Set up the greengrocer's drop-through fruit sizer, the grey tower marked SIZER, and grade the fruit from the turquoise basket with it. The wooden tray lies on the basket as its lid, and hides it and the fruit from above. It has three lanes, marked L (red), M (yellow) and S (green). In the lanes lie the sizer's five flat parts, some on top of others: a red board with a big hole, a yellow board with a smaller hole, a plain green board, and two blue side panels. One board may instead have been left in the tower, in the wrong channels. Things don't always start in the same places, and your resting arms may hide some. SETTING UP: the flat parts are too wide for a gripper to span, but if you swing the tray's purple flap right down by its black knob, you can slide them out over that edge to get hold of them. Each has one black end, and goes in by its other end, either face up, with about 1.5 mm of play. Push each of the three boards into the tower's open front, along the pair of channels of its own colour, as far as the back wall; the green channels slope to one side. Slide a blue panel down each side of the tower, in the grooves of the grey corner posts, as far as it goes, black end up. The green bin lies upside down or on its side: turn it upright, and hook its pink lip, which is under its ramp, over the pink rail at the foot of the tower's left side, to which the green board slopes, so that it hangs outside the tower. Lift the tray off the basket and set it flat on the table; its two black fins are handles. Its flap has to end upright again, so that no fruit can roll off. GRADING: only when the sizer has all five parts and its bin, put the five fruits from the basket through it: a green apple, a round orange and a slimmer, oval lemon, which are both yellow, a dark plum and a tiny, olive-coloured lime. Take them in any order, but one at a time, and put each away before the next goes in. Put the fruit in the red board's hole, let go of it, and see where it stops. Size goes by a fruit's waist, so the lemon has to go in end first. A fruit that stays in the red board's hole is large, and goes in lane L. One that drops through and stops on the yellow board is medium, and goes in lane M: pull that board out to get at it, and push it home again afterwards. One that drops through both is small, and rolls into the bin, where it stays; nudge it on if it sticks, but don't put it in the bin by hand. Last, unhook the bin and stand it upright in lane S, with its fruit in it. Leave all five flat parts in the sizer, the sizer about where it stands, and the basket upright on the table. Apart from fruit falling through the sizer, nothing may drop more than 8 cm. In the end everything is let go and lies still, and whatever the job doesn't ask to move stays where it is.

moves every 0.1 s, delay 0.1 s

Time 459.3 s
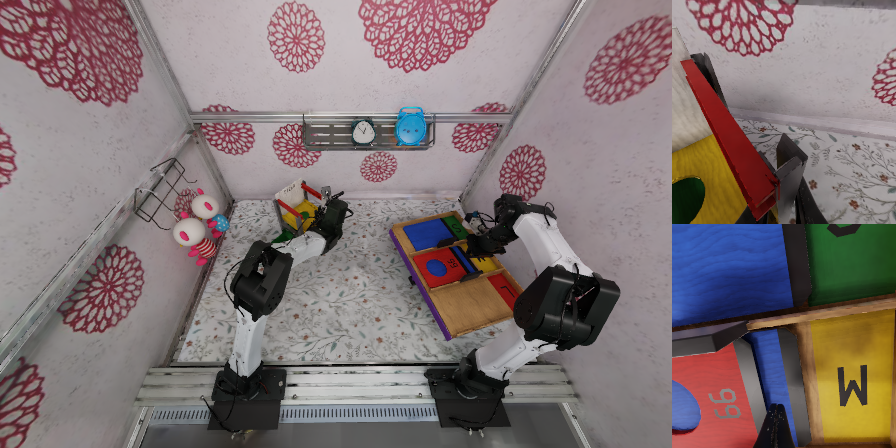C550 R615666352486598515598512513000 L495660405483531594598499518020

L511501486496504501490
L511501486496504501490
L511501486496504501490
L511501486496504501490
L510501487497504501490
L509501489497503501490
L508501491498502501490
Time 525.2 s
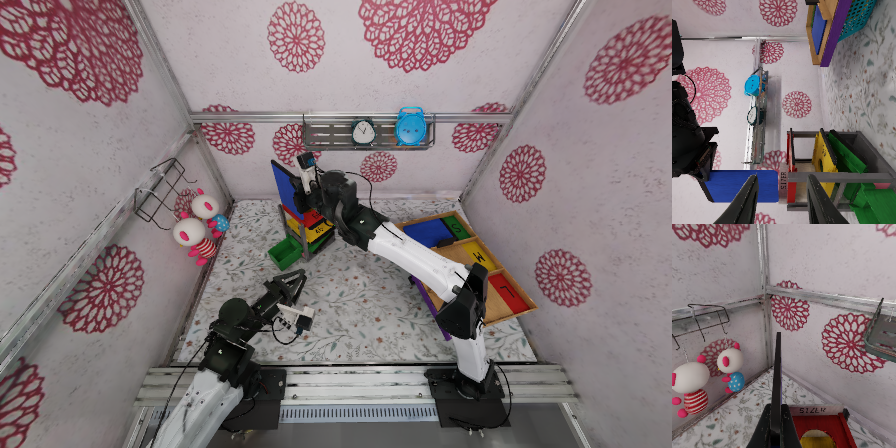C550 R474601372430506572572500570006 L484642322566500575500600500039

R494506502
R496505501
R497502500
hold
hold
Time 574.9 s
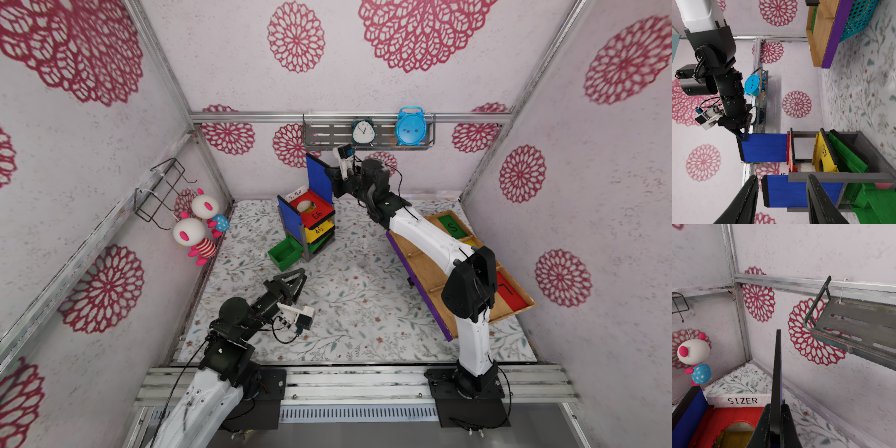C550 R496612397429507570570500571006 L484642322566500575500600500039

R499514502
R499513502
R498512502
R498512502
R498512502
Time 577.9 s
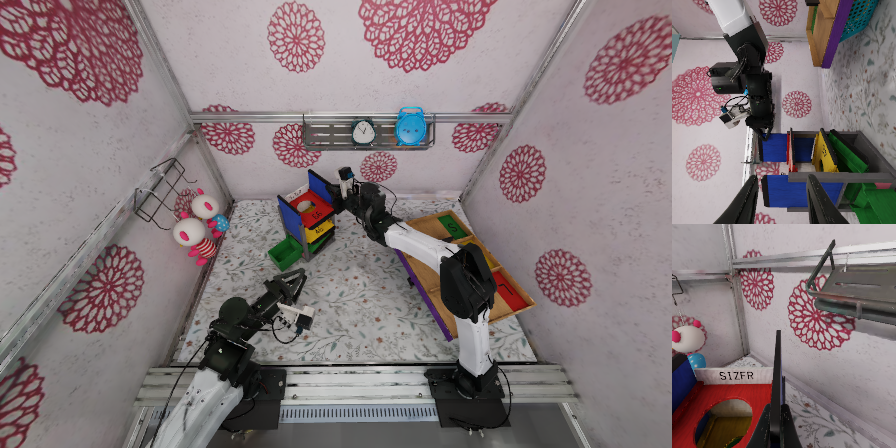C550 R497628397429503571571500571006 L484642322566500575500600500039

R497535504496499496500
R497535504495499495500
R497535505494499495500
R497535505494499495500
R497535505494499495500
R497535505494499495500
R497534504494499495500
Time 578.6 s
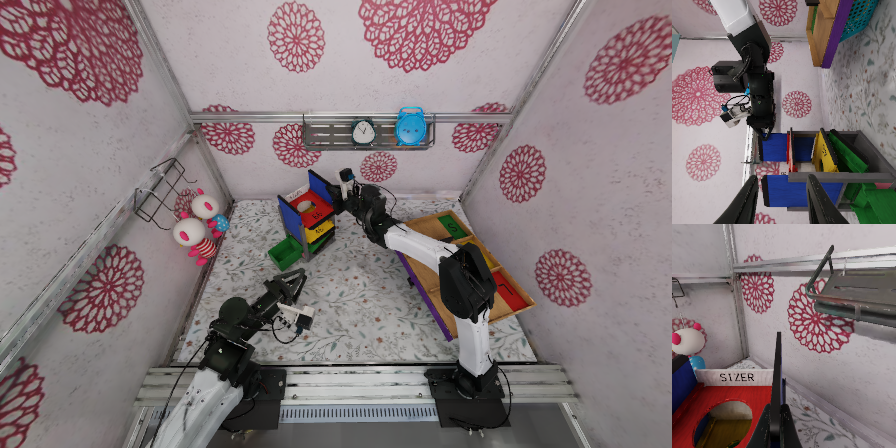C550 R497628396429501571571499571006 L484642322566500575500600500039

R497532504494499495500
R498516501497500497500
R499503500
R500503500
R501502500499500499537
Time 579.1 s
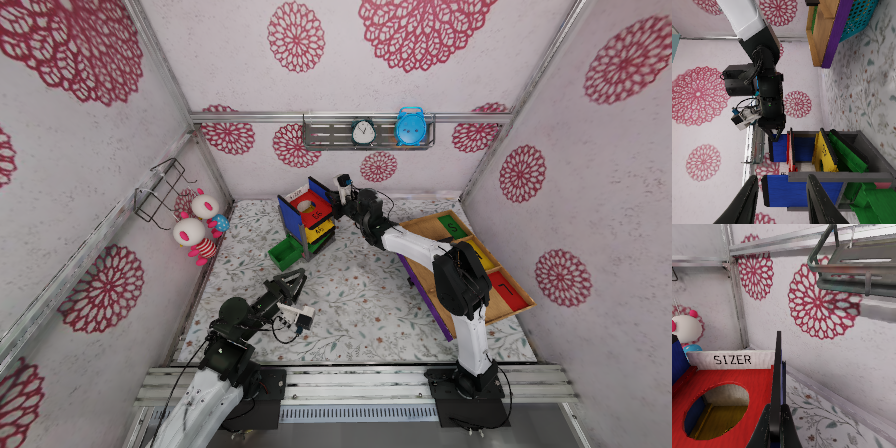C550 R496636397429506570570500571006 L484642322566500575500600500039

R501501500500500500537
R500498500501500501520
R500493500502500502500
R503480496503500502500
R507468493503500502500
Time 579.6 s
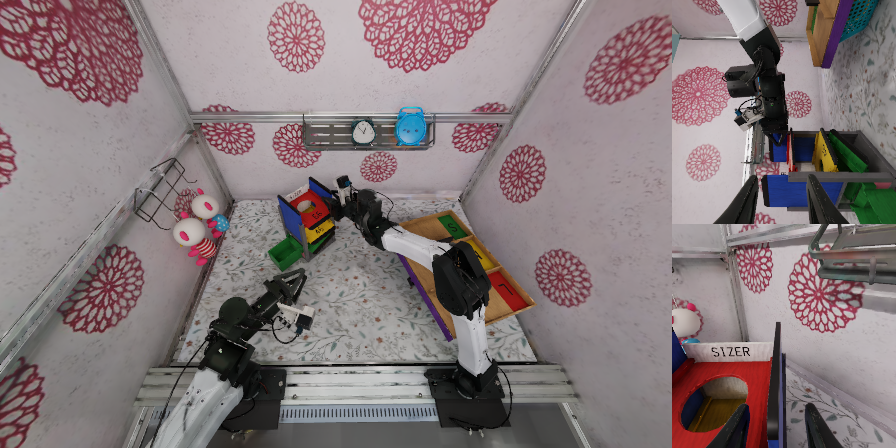C550 R496639397429509570571501571043 L484642322566500575500600500039

R514458484503500503500
R521447476504500503500
R521441475506499505500
R527439473505503506508
R534450472502506507508
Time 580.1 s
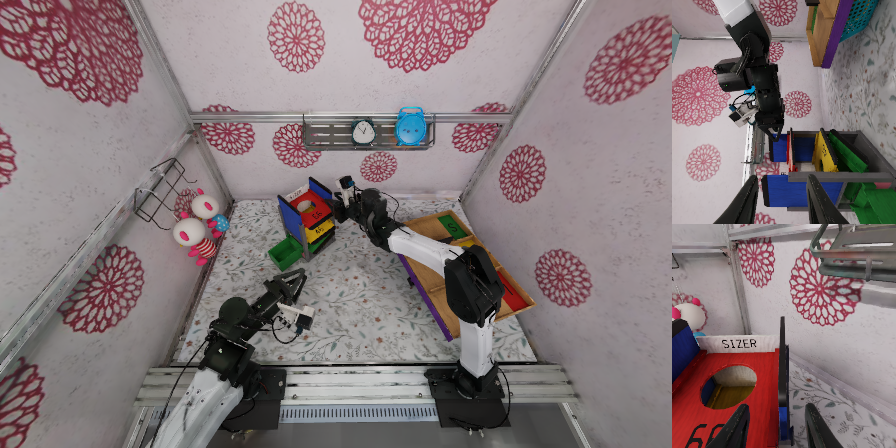C550 R500635392429513570570501571044 L484642322566500575500600500039

R536464473499508505500
R539472477495513507500 L508505501496500498520
R542477481492518508500 L517509501491501496520
R545485480489522509500 L528514503484501492511
R545487480488524509500 L531515506480499490500
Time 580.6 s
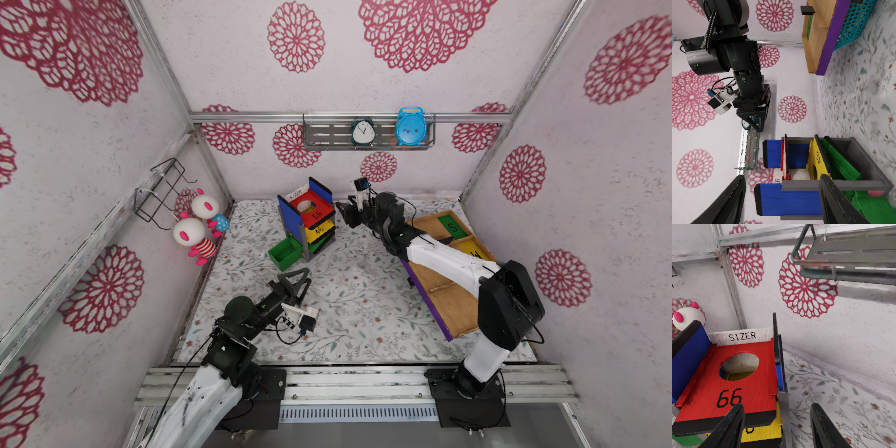C550 R511632382437519575577507563050 L488645322569504572500600494058

R546487479487525509500 L533512508479497488500
R544488478487525509500 L532506510479496486500
R544490477487525509500 L533503511480495484500
R545494476487525509500 L534502511479495483500
R546497476486525508500 L536502509479496482500
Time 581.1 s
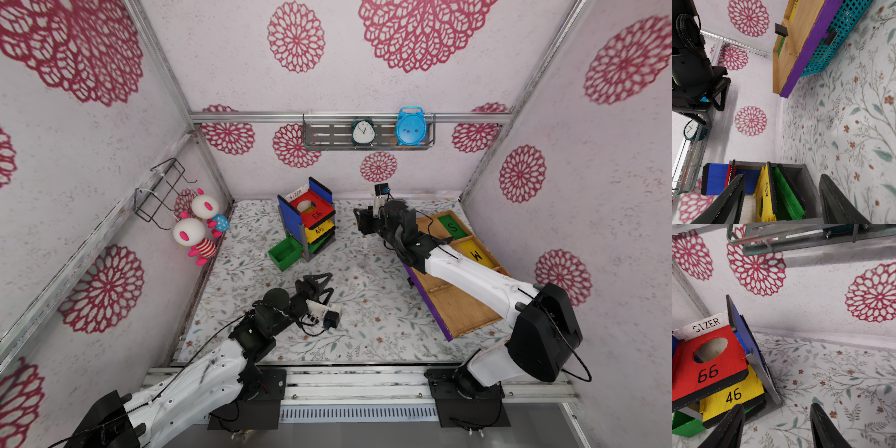C550 R526634375458532585591521537050 L504657323571523566506592462058

R546498475486525508500 L537500508479497482500
R546499475486526508500 L538500508479498482500
R546499474486526508500 L540502507478498482500
R546499473486526508500 L540505506477499482500
R546497473486526508500 L541506505477499483500
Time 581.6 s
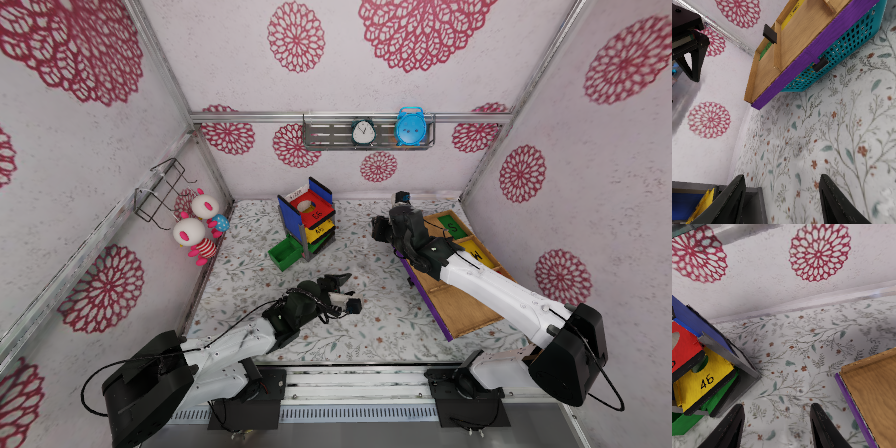C550 R541639366480550584596528506050 L519664326574532560519575436058

R546493474488526508500 L542507504477500483500
R546489474489526508500 L544506503476501483500
R547489474489526507500 L544507502476502483500
R549491474489527507500 L544508501475503483500
R549492474489527506500 L545510500475503484500
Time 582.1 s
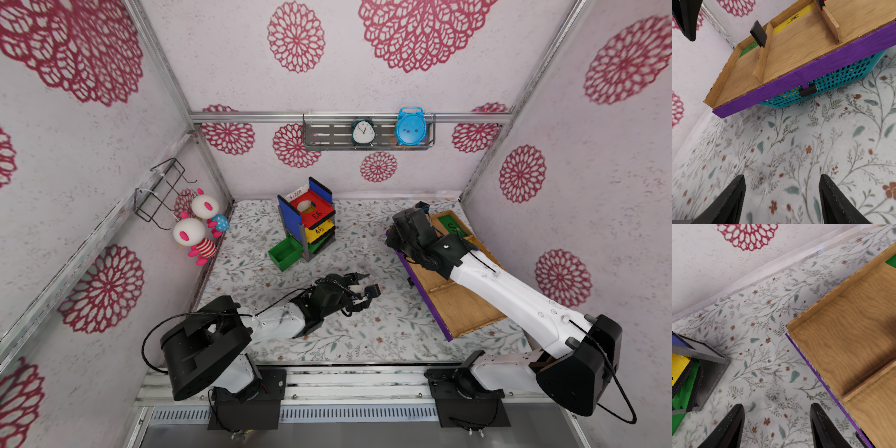C550 R555645357499568573592529474050 L535671328578537550530548418058

R548494472489527506500 L545511498474503484500
R547493472489527506500 L545511498474504484500
R546494471489526505500 L544511498474504485500
R542494473489524505500 L543511505479503487500
R537496474490521505500 L542510510484503489500
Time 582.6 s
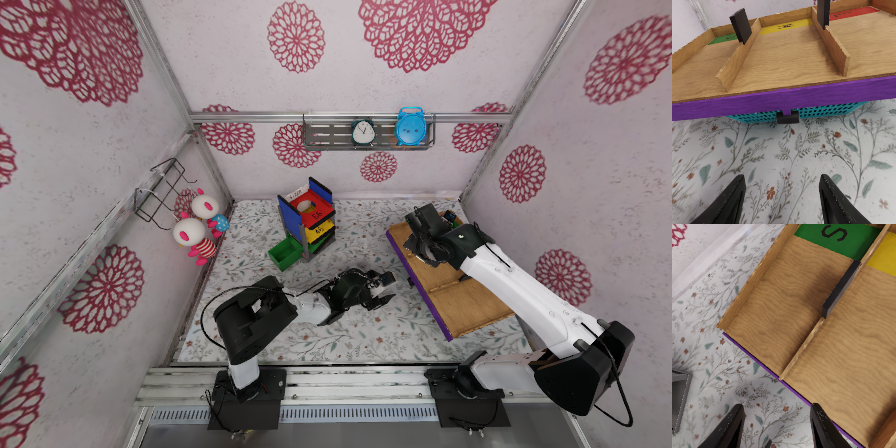C550 R571648348516582556578523443050 L552678331585538537534515407058

R530496477492518505500 L536508512488503492500
R530498476490519505500 L523504507492502494500
R533499474489520505500 L511500501495502496500
R536500473488522505500 L504500497497502498500
R537504471486522505500 L503501497
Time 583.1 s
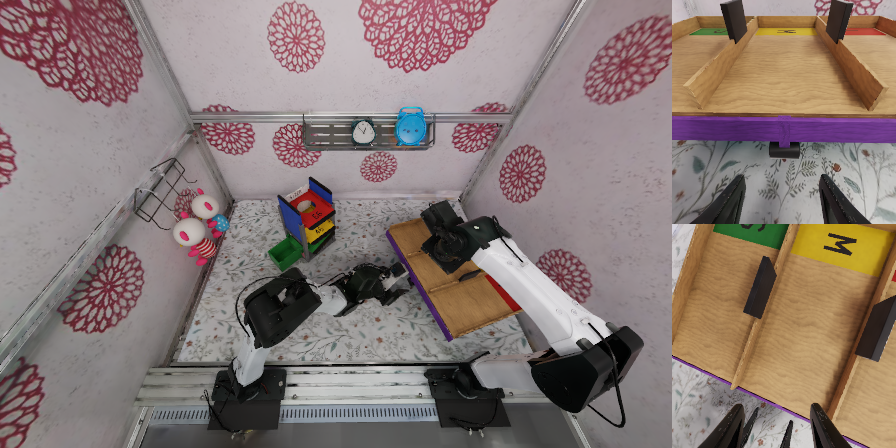C550 R584650341524590537562515423050 L562681334588535532534501406058

R536505471485522505500 L503501497
R533503473486521505500 L502501498
R523500478490515503500 L502501499
R519500486494510502500 L502501499
R517501492497506501500
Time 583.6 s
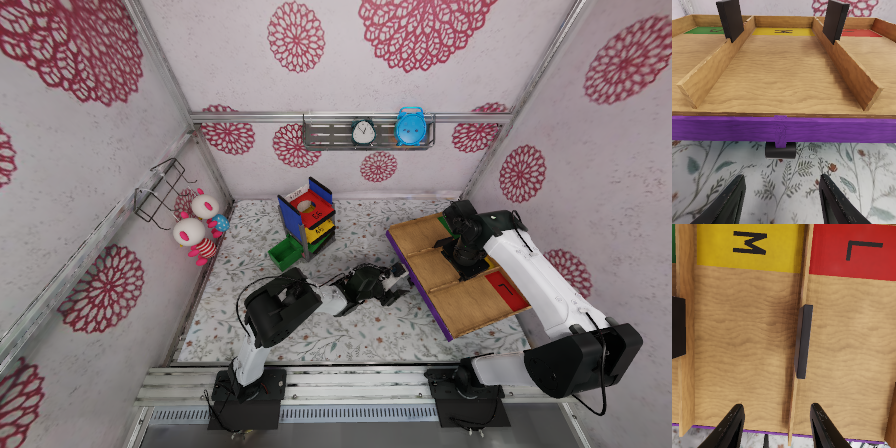C550 R597654333526596514541502409050 L563681334589535530532500405058

R519502496499505501500
R517503497499504500500
R513504498
R511503499
R511503499500501500500
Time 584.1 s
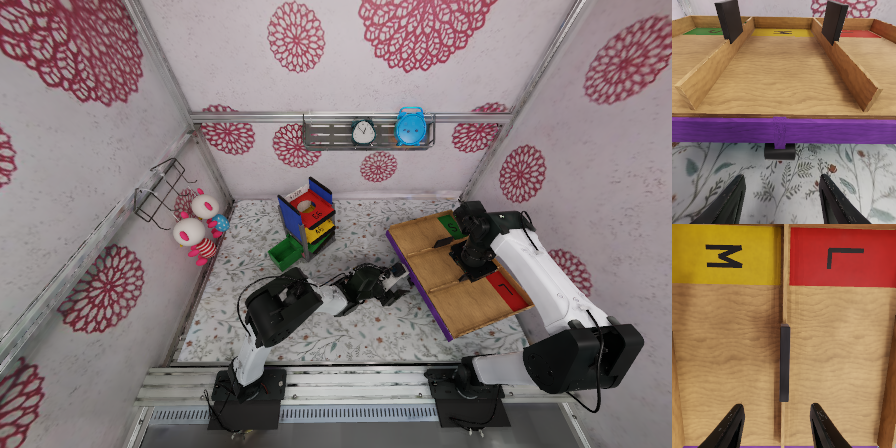C550 R602655332525596509535500406050 L563681334589534530532500405058

R511502500
R511502500
R509502499500501499500
R507501499
R505499499
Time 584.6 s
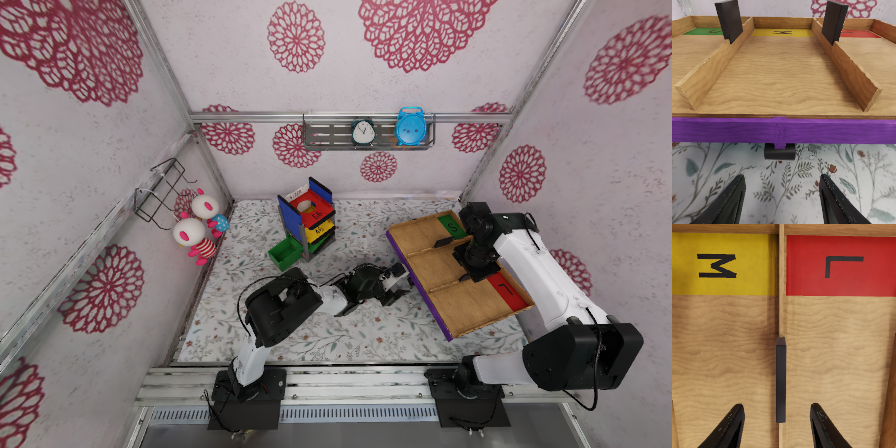C550 R606657332525597508534499406050 L563681334589534530532500405058

R504498498
R504497498
R504497498
R503498498
R502498498
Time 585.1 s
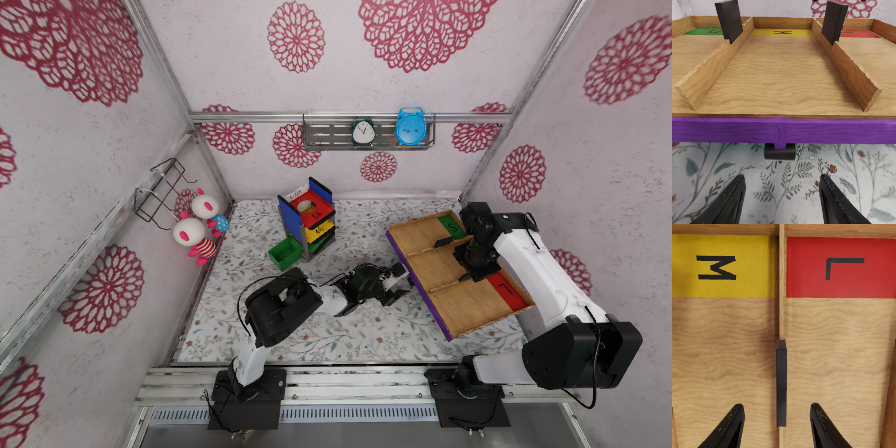C550 R606658333525597508534499406050 L563681334589534530532500405058

R502498498
R502497498
R502497499
R502497499
R501497499
R501498499
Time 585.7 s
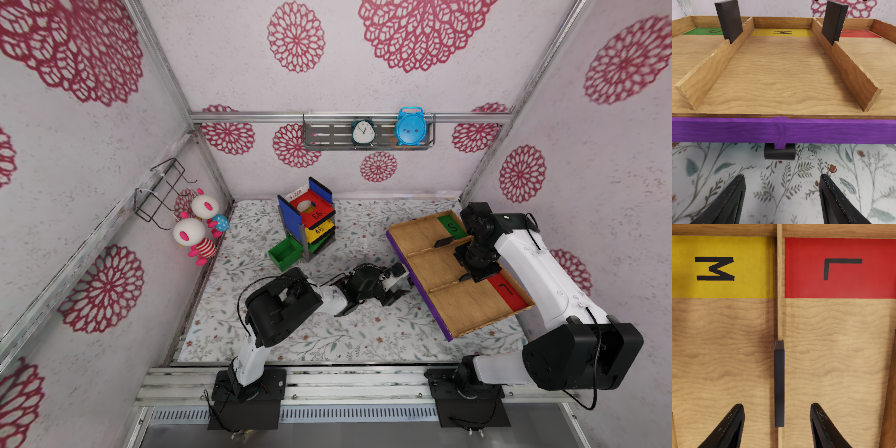C550 R606658332525597508534499406050 L563681334589534530532500405058

hold
hold
hold
hold
L507503503
L512504505
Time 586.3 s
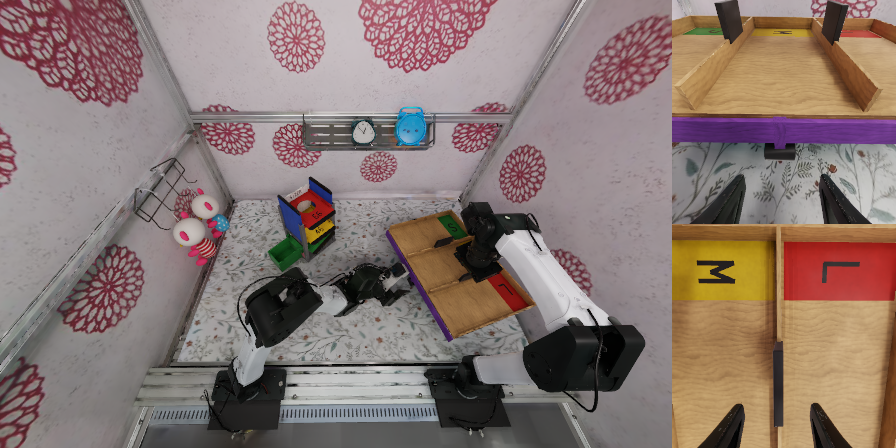C550 R607657332526596509534499406050 L563681334589534530532500405058

L515506507
L509505503
L507505502
L507505501
L508506503
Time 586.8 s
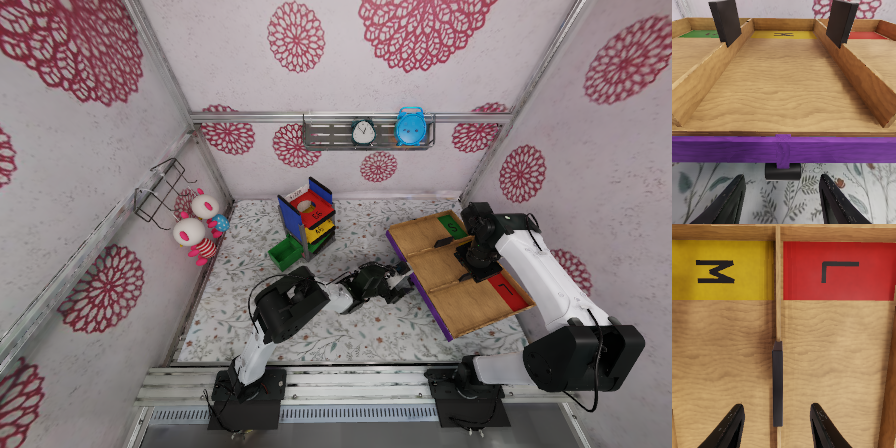C550 R607657332526596508534499406050 L568682336589533530532500405058

L508507502
L507508502
L507507502
L505505501
L503503501
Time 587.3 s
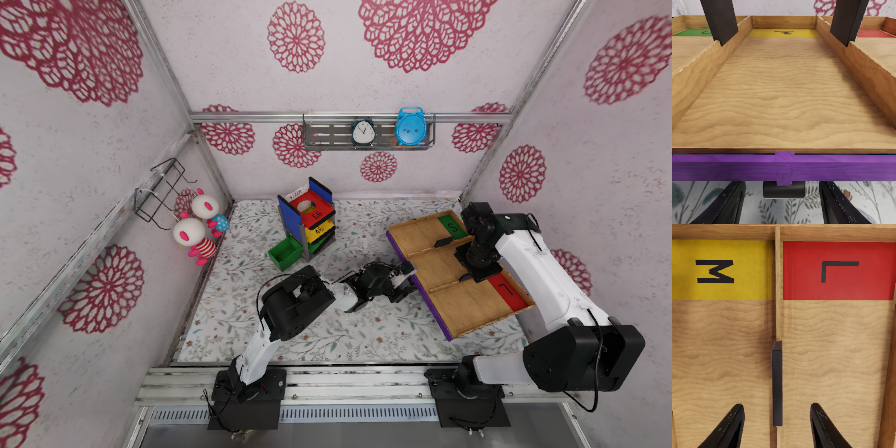C550 R607657332526596508534499406050 L571684338589533530532500405058

L501502500
hold
hold
L501501500500500500466
L501501500500500500466
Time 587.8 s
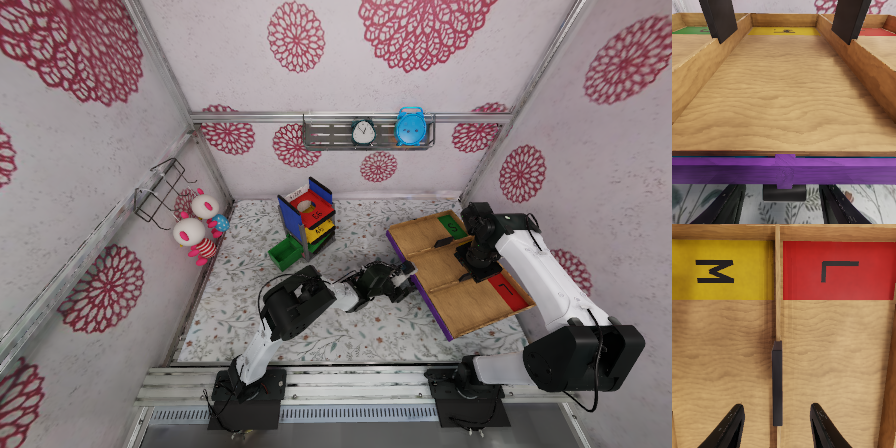C550 R607657332526596508534499406050 L572684338589534530532500405050

L500501500500500500481
L500500500500500500494
L500500500500500500494
L500500500500500500494
L500500500500500500504
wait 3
L490488498502500498500
L481476495504501496500
L476475493504501496500
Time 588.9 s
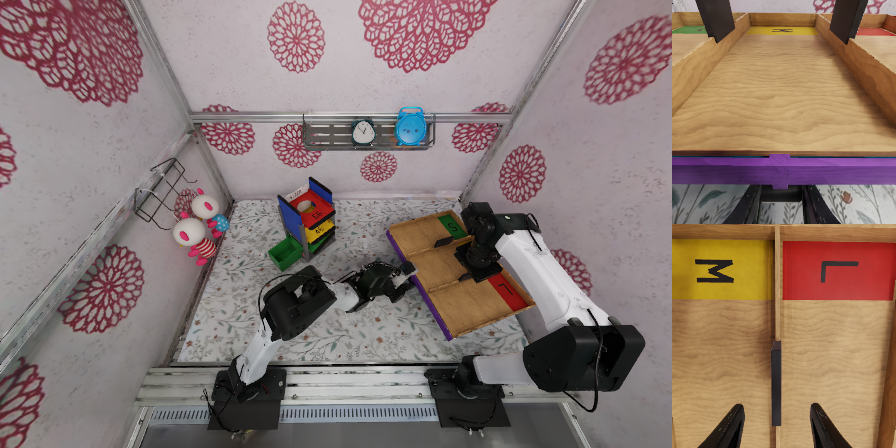C550 R607657332526596508534499406050 L571684337589534530532500405031

L474473491503501497500
L477475492502501498500
L478477492501502499500
L480475494
L482473494
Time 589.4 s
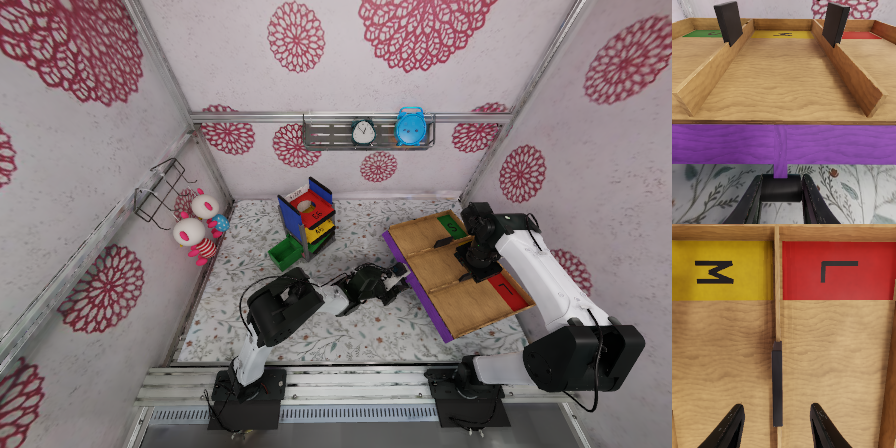C550 R607657332526596508534499406050 L564681334589534530532500405031

L486468496
L490464498502502498500
L495460499503502497500
L500456500503502496500
L504456501503501497500
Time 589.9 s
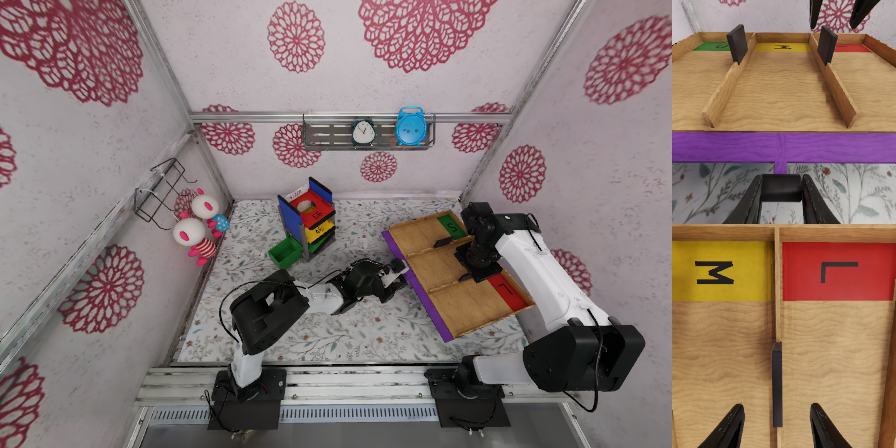C550 R607657332526596508534499406050 L561673333589534530532500405031

L507454501503501496500
L511463502502500497500
L513475503501500498500
L514483505500500499500
L514489505500500500500
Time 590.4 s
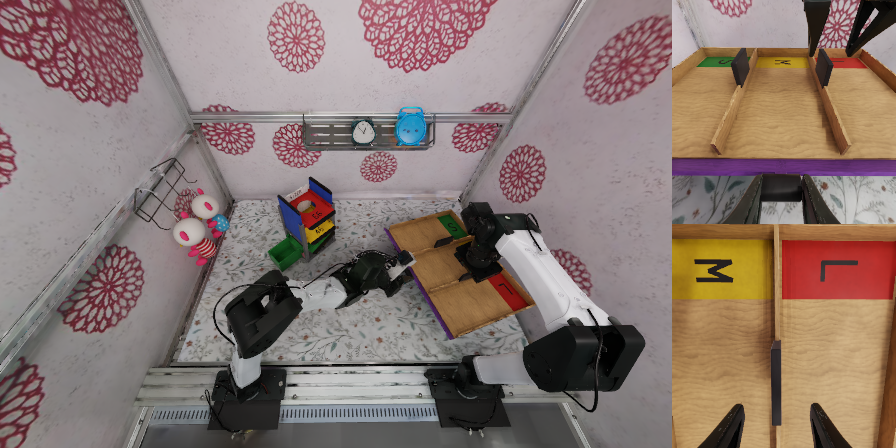C550 R607657332526596508534499406050 L565665335589535530532500405031

L513494505
L509497504
L508499503
L507499503
L507499503
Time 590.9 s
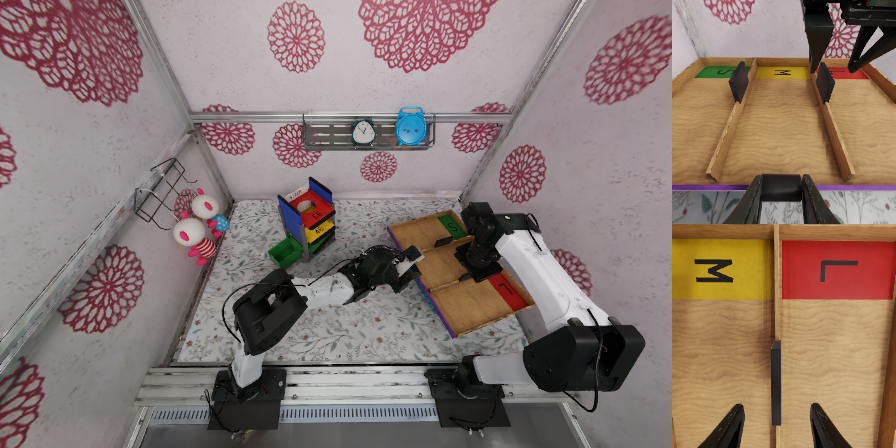C550 R607657332526596508534499406050 L570662337589534530532500405031

L507500503
L504500502
L501500502
L500500500
hold
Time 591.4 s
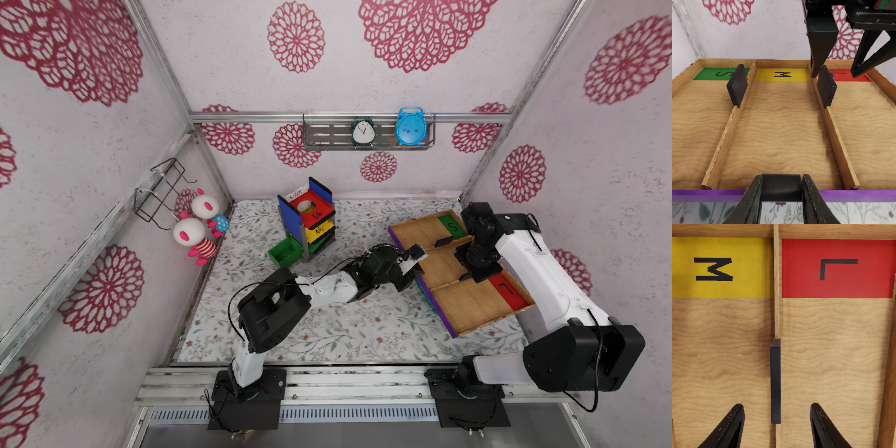C550 R607657332526596508534499406050 L572662337589534530532500405031

L500500500500500500529
L500500500500500500529
L500500499500500500518
hold
hold
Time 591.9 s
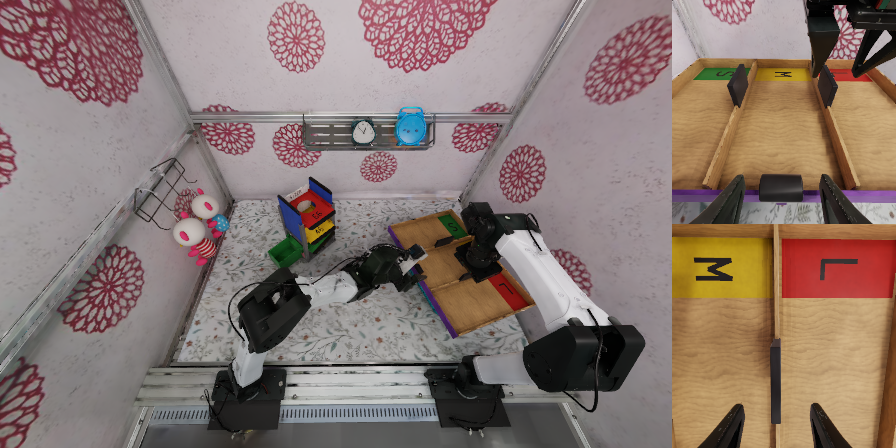C550 R607657332526596508534499406050 L572662338589534530532500405059

hold
L490492496
L480484493
R503507501 L466480491498498497500
R506514502 L457473490497497494500
R507517503 L460471494498496492500
R509519506 L459473501496493487500
R509520509503500501500 L457479502494491484500
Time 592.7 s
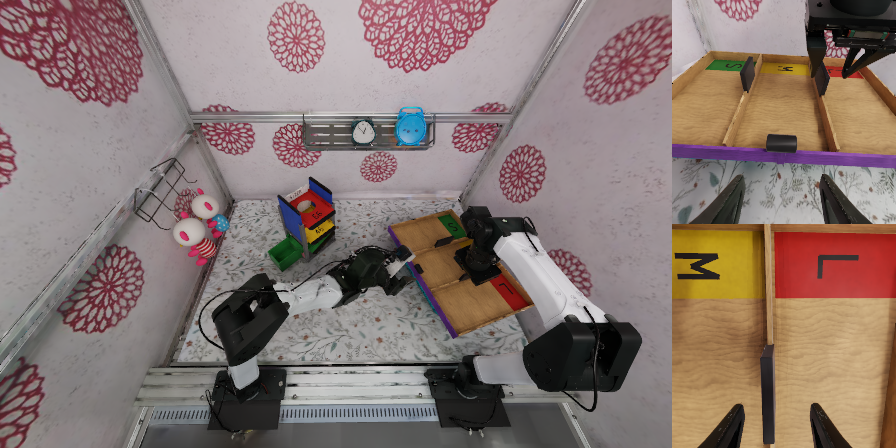C550 R608661331526596506533497406050 L562660334588535531535496406059

R508516508503500501500 L465485501494493485500
R505509508503499501500 L464481503494491483500
R501503508503499501500 L462475503495491480500
R500502506 L466475502497492482500
R499502504 L463474503496491481500
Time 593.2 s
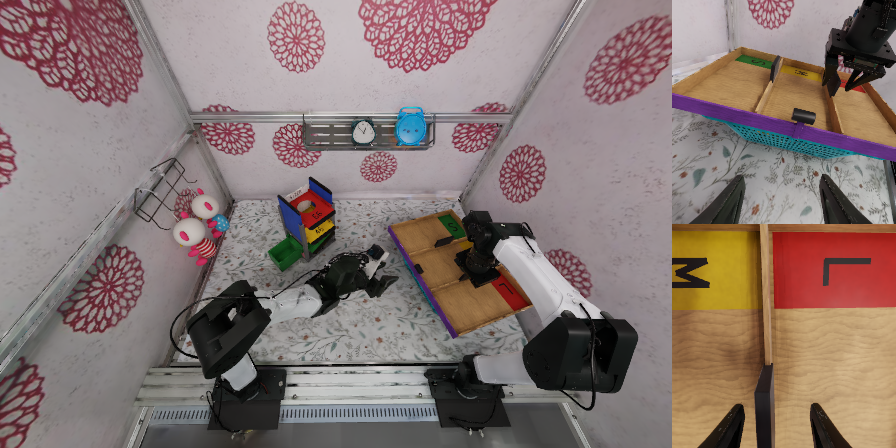C550 R610666332526596507532498405050 L547660334588527540545480413059

R499502503 L461473503496490480500
R499502502 L465478501496491483500
R499502502 L462478503496490482500
R499502501 L460478503496489481500
L463481503496490484500
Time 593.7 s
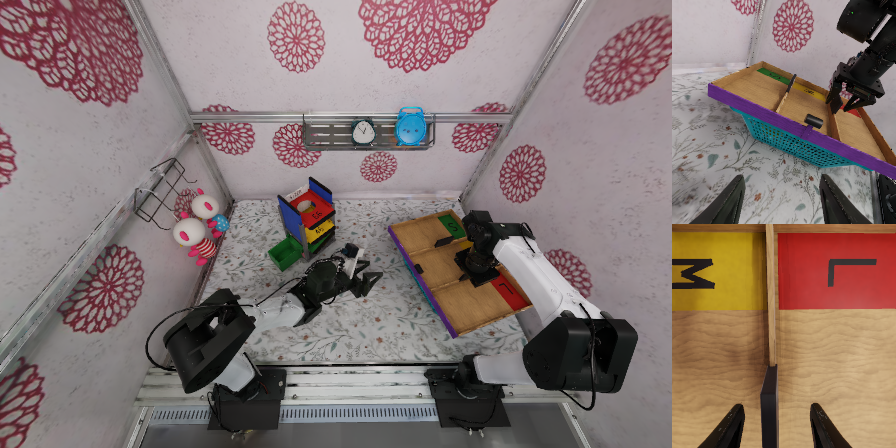C550 R610666333526596508533499406050 L534657335586516548550464421059

L460480503496489483490
L458478503496489481490
L462483501496490484494
L460484502496489483500
L458482501495489482500
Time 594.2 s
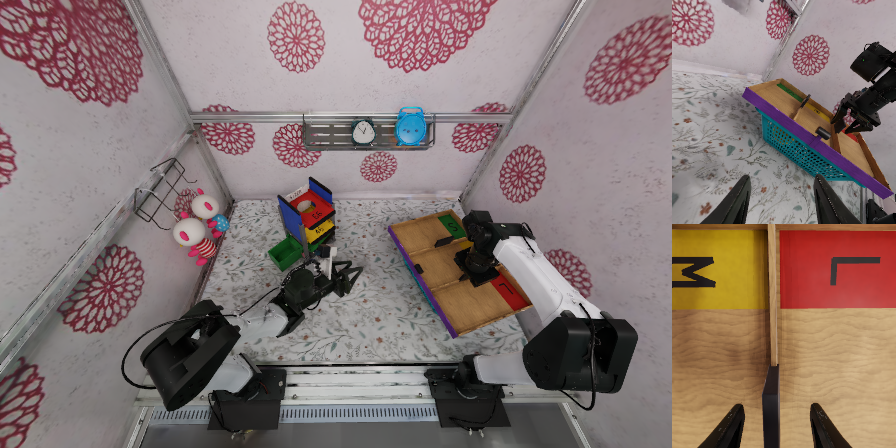C550 R610666333525597508533499406050 L521655336581508558553450432050

L462485501496490485500
L460485501496489484500
L458485500495489483500
L462490500495490486500
L460488500495490485500
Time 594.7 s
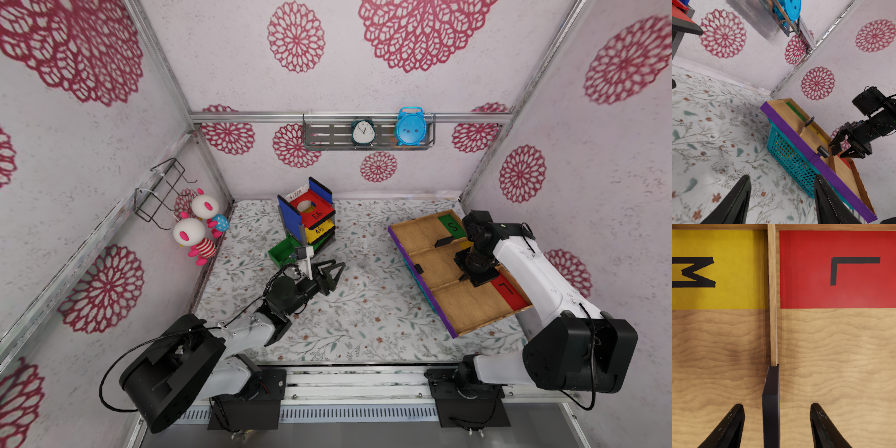C550 R610666333525597508533499406050 L506652337573499569551434445050

L458489499494490484500
L463493498495491487500
L462494498494491486500
L460497498492490485500
L464501498492492488500
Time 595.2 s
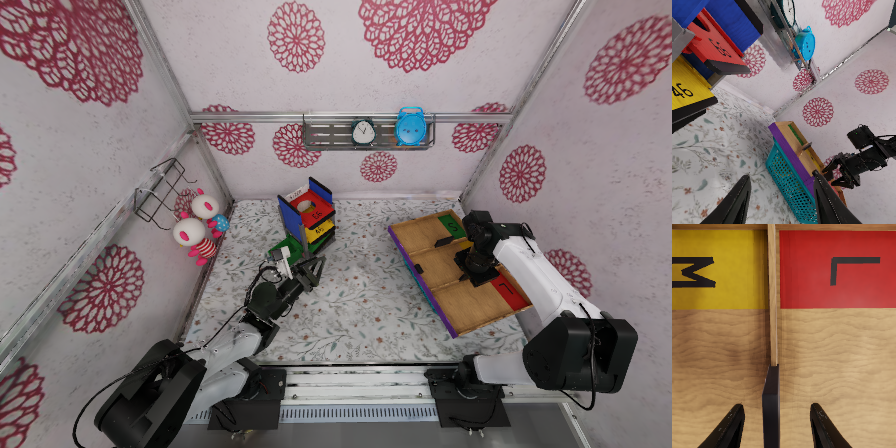C550 R610666333525597508533499406050 L494648338563493577546423455050

L463502497491492487500
L461504498490491486500
L468507497490493489500
L467507496490493488500
L464509497488493487500
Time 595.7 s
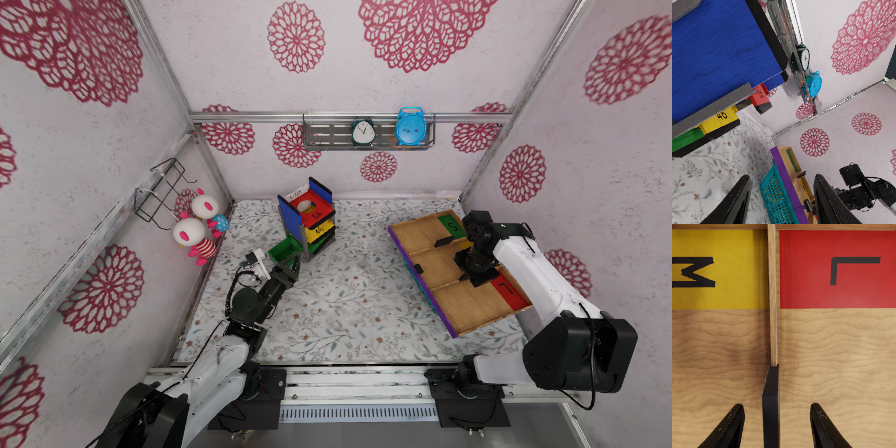C550 R610666333525597508533499406050 L477644339548488587536412469050

L469511497489494489500
L469512496488494487500
L467514497487494486500
L471513497488495488500
L471511497489495488500
